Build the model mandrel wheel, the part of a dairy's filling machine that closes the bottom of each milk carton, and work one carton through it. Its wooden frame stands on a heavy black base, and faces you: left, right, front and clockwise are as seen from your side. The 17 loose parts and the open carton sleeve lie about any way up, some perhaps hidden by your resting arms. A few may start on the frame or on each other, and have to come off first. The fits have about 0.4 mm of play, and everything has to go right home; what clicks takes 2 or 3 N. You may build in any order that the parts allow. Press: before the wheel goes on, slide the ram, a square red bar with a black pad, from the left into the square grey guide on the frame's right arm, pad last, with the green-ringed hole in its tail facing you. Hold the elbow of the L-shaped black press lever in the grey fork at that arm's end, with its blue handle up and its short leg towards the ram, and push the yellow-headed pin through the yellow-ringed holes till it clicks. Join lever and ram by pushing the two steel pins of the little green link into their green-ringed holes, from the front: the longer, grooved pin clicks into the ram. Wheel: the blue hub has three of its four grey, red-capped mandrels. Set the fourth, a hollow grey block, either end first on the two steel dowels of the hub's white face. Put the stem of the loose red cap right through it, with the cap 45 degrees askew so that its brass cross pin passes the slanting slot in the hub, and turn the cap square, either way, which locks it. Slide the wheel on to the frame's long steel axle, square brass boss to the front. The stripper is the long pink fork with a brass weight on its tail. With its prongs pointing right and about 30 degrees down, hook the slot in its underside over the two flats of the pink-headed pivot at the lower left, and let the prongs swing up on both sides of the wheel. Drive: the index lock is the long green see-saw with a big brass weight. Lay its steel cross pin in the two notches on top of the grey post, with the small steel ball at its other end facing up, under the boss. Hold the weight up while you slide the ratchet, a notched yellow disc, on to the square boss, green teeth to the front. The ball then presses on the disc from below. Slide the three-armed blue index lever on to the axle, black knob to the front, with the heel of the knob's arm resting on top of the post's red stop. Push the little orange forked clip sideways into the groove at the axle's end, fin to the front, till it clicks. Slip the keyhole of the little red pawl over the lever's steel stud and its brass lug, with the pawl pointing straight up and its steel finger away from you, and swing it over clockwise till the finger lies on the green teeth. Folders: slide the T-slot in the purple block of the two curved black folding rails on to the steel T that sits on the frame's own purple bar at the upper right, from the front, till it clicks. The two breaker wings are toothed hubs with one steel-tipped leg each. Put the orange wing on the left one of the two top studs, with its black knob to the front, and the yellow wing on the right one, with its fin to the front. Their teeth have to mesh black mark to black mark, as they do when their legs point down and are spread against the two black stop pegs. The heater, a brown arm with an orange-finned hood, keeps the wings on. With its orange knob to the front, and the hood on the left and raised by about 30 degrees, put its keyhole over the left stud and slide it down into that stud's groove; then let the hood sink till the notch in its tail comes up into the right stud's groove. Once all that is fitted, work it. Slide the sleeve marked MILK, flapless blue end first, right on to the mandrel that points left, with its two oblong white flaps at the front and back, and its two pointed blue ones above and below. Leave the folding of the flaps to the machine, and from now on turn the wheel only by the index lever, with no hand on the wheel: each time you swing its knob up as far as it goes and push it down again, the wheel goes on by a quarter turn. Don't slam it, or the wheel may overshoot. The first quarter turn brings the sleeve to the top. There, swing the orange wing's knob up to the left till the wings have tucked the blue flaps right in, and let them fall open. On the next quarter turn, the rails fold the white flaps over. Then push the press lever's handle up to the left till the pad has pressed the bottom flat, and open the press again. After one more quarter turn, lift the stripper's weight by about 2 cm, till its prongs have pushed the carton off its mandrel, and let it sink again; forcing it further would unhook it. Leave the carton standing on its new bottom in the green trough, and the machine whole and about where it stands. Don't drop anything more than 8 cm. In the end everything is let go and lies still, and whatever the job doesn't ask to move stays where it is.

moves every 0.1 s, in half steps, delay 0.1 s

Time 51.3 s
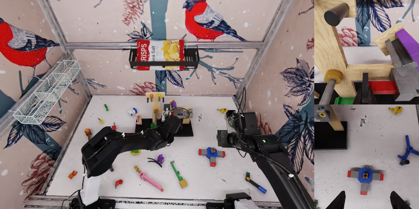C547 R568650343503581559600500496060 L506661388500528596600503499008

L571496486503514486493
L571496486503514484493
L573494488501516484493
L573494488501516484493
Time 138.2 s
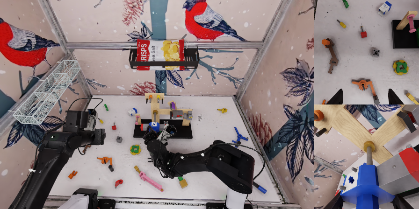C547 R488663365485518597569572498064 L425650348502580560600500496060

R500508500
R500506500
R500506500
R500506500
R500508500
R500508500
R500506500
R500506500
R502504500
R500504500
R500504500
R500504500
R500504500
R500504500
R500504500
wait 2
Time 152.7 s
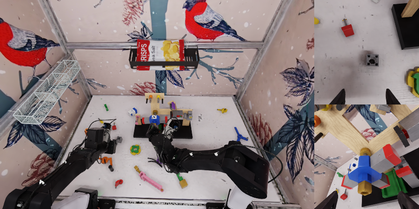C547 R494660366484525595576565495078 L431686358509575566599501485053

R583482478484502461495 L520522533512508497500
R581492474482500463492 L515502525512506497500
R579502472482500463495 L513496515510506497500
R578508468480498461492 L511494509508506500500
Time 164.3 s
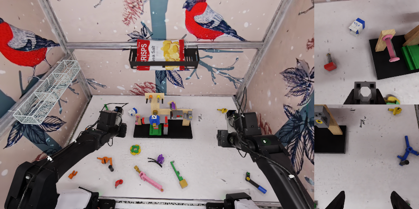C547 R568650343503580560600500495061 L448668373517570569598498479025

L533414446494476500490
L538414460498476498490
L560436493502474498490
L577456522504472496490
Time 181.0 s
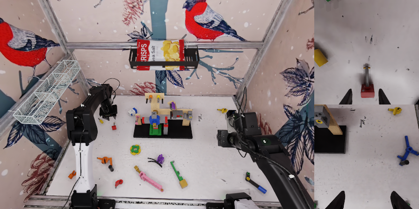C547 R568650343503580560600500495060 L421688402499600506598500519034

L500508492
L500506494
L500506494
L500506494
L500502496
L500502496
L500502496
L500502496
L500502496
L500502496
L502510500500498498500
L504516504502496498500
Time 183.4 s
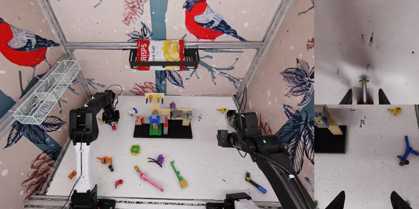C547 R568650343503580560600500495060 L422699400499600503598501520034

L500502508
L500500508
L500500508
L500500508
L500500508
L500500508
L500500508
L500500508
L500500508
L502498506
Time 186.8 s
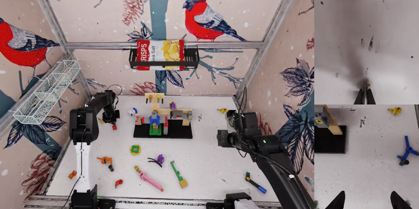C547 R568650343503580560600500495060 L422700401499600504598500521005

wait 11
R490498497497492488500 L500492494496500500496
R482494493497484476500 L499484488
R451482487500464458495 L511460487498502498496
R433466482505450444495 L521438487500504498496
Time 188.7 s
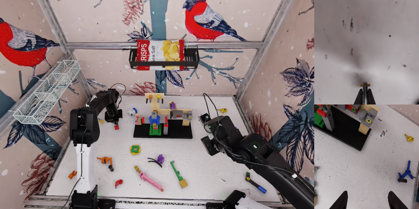C547 R547643337499575566587468538053 L430692397500600504599500515005

R423422454547438437495 L617408406511528489496
R416418456555436443500 L609422400511528487496
R406444469557438451495 L598432391511528487496
R399466479558440455500 L594434387513528485496
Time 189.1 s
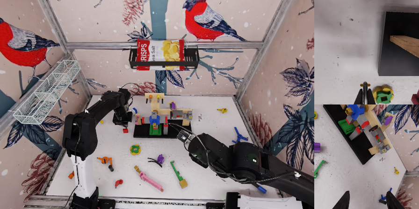C547 R529633327485562577552438559047 L450679379505600507600496497005

R404494493556448459500 L586438379513530483496
R410516497552454459500 L578444376513530483496
R418520496550460463500 L565456366511534481496
R424512494548464469500 L557464363511536481496
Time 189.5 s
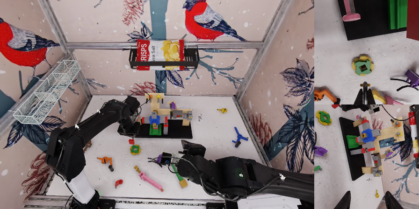C547 R515636323472548583518417554045 L463672357512599509597491478005

R431510490549466471500 L562460387509546480496
R437508485547468474500 L574450414509554476496
R445510483547470474500 L600428461511566471496
R449510479547472476500 L620414488510578469496
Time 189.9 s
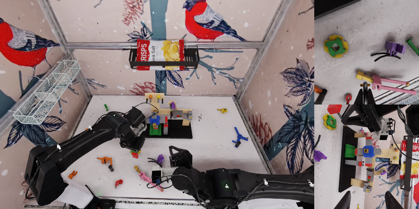C547 R505642321461537585493407537045 L472668337522597507588483455005

R456514494539478480500 L637396509516580465496
R460516508531484484500 L641400511516582465496
R471510524522492491500 L608424500513566473496
R480508529514498495500 L580442496511550479496
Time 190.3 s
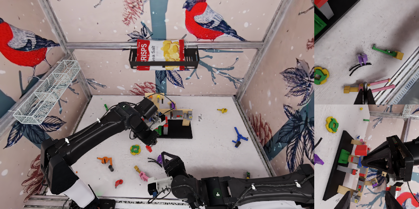C547 R499647319454528584477405519045 L493654339539592503562476426005

R487500521508500500500 L542464492507532488496
R490498509 L522476493504520492496
R494500500 L512482497502512494496
R496504500 L512484499502508494496
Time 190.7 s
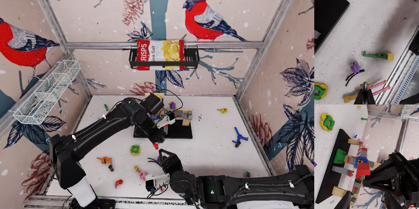C547 R497647323454525585476404515045 L499651338543590499550475417005

R498506500 L512482503502506494496
R498506500 L512482503504506494496
R500508500 L512482503504506494496
R500508500 L512482503504506494496
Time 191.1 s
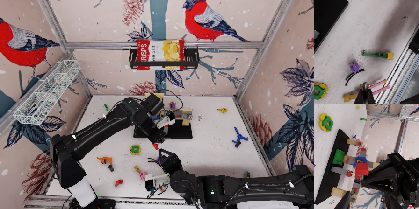C547 R497646323454525585476404515045 L499651338543590498549475417005

R500508500 L512482503504506494496
R500508500 L512482503504504494496
R500508500 L512482503504504494496
R498506500 L512482503504504494496
R498504500 L512482503504504494496
L512482503504504494496
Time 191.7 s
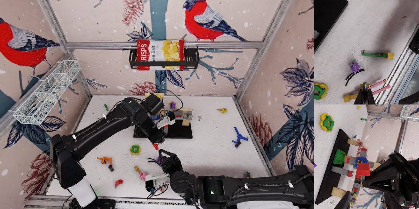C547 R497647323454525585476404515045 L499651338543590498549475416005

L512484503502504494496
L508490502502504496496
L504498500
hold
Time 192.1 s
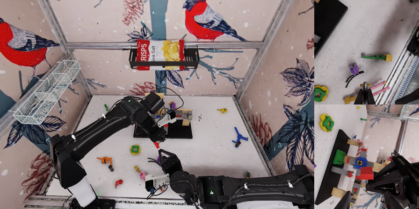C547 R497647323454525585476404515045 L500649339545589499547475416005

hold
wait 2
R492498506500496502500
R485498513500494504500
R479502525502492504500
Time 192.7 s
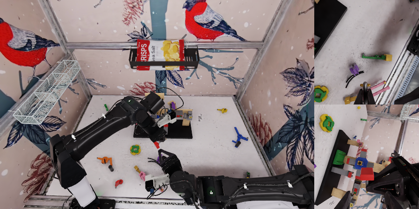C547 R497647323454525585476404515045 L500648339545589499547475415005

R478502529502492504500
R477502527502494504500
R481496517500494504500
R483494513500494504500
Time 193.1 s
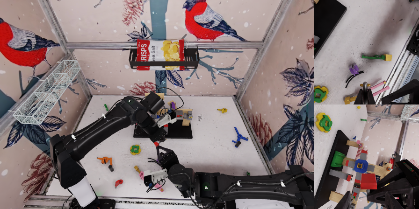C547 R495649328453524585476404514045 L500648338545589499547475415005

R487494513
R489496515
R489496515500500502500
R489496515
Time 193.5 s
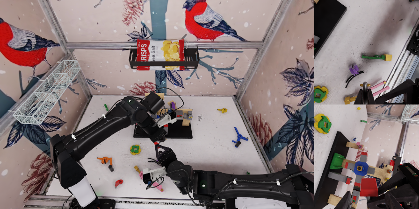C547 R493650330452525584476404514045 L500649338545589499547475415005

R491496513
R491490513
R492486508
R492486506
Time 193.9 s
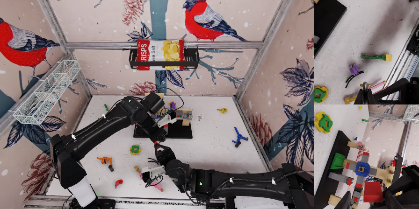C547 R493652332453525584474404514045 L500649338545589499547475415005

R494486504
R494486502
R494486502
R494488502
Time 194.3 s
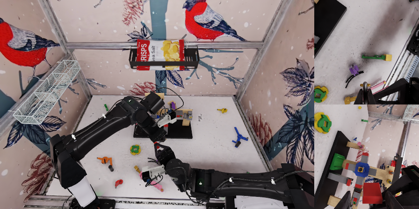C547 R492652332452525584475404514045 L500649338545589499547475415005

R494488502
R494488502
R496486502
R496486502
R496486502
R496486502
R496486502
R496486502
R496488502
R498490502
R500496500
hold
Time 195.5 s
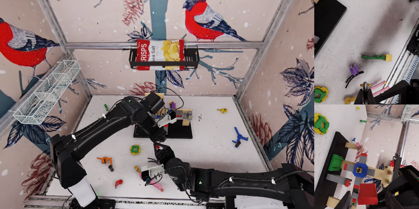C547 R492650332452524584476404514045 L500649338545589499547475415005

R500498500500500500470
R500498500500500500470
R500498500500500500484
R500498500500500500491
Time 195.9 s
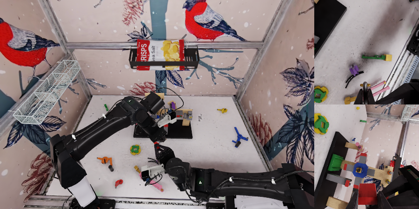C547 R492650332452524584476404514025 L500649338545589499547475415005

R500498500500500500491
R500498500500500500491
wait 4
L500500500500500500514
L500500500498500500509
L498498500498500500515
L494498498498500502507
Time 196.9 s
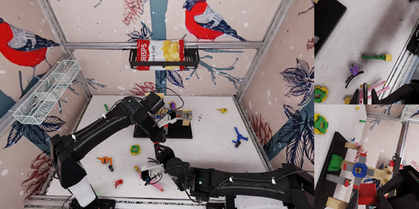C547 R492650332452524584476404514025 L500649338545589499546475415016

R500504500 L482482497496500502505
L470466496
R498502500494500508490 L450446495498504502508
R496498502489500519490 L432434498500504500508
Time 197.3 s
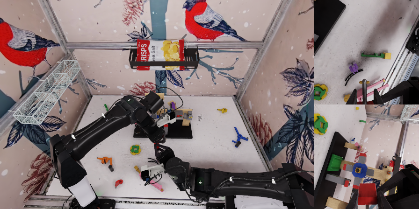C547 R492650332451524584477404514025 L499647338545589497546474415022

R493490510476502543490 L396444501504498500516
R491480519465504564490 L368456501508492500512
R491466524456506582490 L344472512516470501519
R489454527453506595490 L339488525522452505513
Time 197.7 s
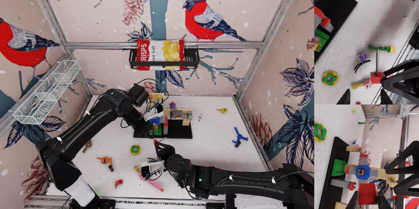C547 R492650335450525583492403525025 L484641342545589501551476418042

R487444529449504601490 L338504537528432509515
R485438529447502605490 L339510553535420510509
R480434539448498607490 L337514553537410510505
R474430545448496609490 L332512549541404510500
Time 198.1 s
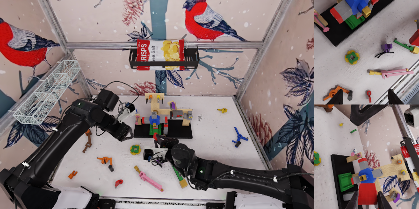C547 R491644341445522581534418545025 L457644345537590525577486437059

R469436562448494607490 L338514535541404510500
R466446572447490601490 L341514522538406508500
R472456576451488593490 L376508513532426506500
R480458573456486586490 L406502509526444505500
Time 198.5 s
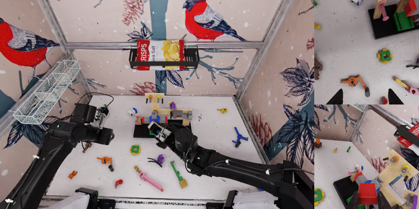C547 R489636354440513579567455559025 L433650347514586550597497477059

R486464567466488570490 L448494511518466503500
R491470565475488555490 L471490512512480503500
R493478548484492537490 L483486511510488501500
R494486536491494522490 L484486509508490502500
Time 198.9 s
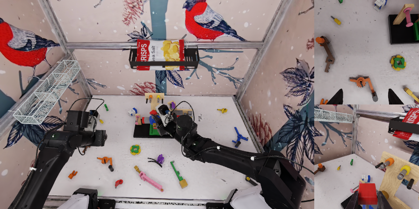C547 R489633367436507577576488564025 L426651347505582556600499492059

R491490515497494514490 L486488507508492502500
R490494507499494510490 L488488505506492502500
R492496500498496508490 L488488505506492502500
R494498500498498506490 L488490505506492502500
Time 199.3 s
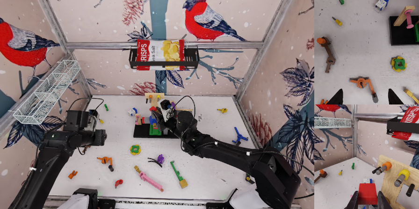C547 R489631370435505575575494566025 L426651347505582557600499493059

R496498502 L488490505506492502500
R496498502 L488490505506492504500
R494500502 L488490505506494504500
R496500502 L488490505506494504500
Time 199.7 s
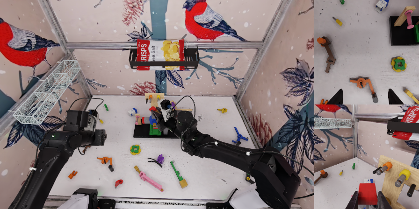C547 R489631370434505575575495566025 L426651347505582557600499493059

R494500502 L488490505506494502500
R496500502 L490490505506494502500
R496500502 L490490505506494502500
R496500502 L490490505506494502500
R496500502 L490490505506494502500
R496500502 L490490503506494502500
R496500500 L490490503506494502500
L492492500504496502500
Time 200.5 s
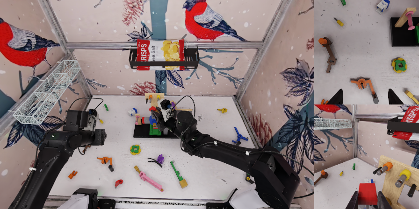C547 R489631370434504575575496566025 L425651348504581558600499494059

L494494500
L494496500
L494496500
L494496500
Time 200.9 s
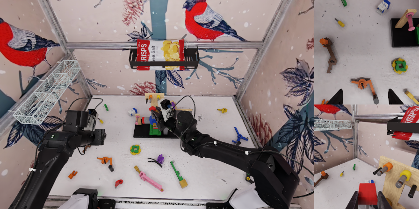C547 R489631371434504575575496566025 L425650348503581558600500495059

L494496500
L496496500
L496496500
L498496500
hold
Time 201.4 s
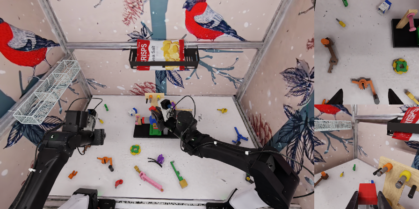C547 R489631371434504575575497566025 L425650348503581559600500496059

hold
R498502504
R498504506500498498490
R499502510
R499500514
R501496514
R501496516502500498490
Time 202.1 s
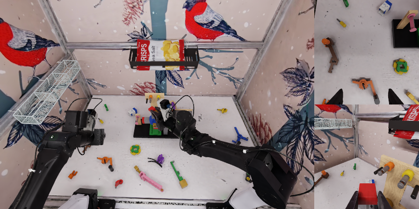C547 R488632372433505574574497567025 L424650348502581559600500496059

R501496516
R501494516
R501498518500500496490
R501498520
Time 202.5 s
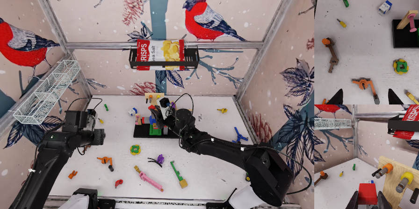C547 R488632374433505574574497567025 L424650348502581559600500496059

R501500518
R503506518
R503510516498500494490
R503514516500500494490
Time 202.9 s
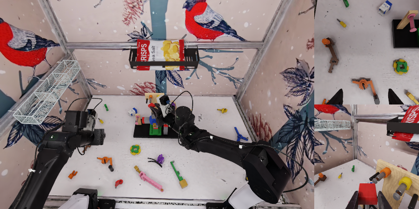C547 R487631376433504574574497567025 L424650348502581559600500496059

R503514512
R502514508
R502510504
R504504502
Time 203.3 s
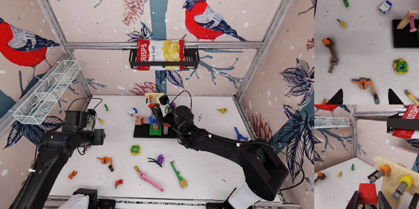C547 R487633378433506574574497567025 L424650348502581559600500496059

R504504502
R504504502
R504506502
R504506502
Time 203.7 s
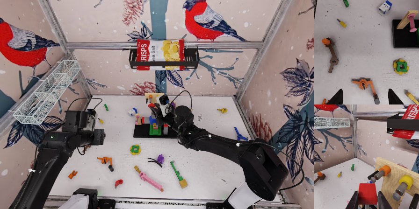C547 R487633378433505574574497567025 L424650348502581559600500496059

R504506502
R504506502
R504506502
R504506502
R504506502
R504506502
R504506502
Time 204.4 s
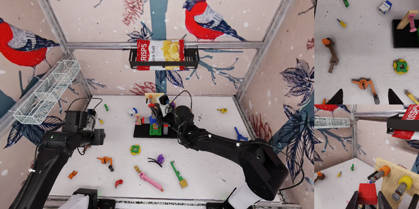C547 R487633378433505574574496567025 L424650348502581559600500496059

R502506502
R502506500
R502506500
R502506500
R502506500
R502506500
R502506500
R502506500
R502506500
R502506500
R502506500
R502506500
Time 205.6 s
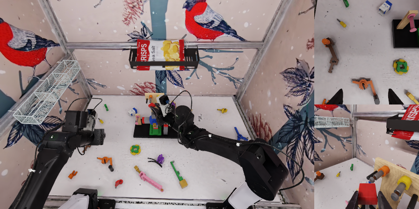C547 R488633378433505574574495567025 L424650348502581559600500496059

R502506500
R500506500
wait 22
R502504500
R502506500
R500504498
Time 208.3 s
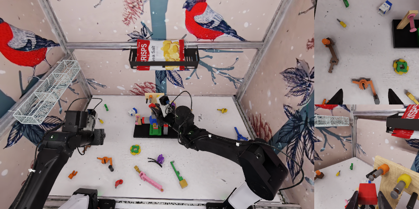C547 R488634378433506574574495567025 L424650348502581559600500496059

R500502500
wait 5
R502502500
hold
hold
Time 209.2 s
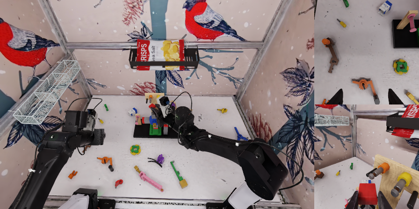C547 R488635378433506574574495567025 L424650348502581559600500496060

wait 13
R500500500
R500502500
R500504502
R500506500
R500508500
R500514500
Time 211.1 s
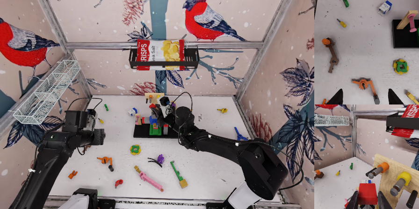C547 R488635378433505574574495567025 L424650348502581559600500496060

R500514500
R500514502
R500512500
R500508500
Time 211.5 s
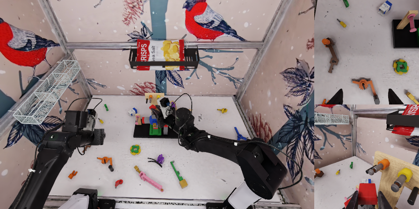C547 R488637378433506574574495567025 L424650348502581559600500496060

R498504500
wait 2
R500502500500500502490
R502502500500500506490
R502508500500500506490
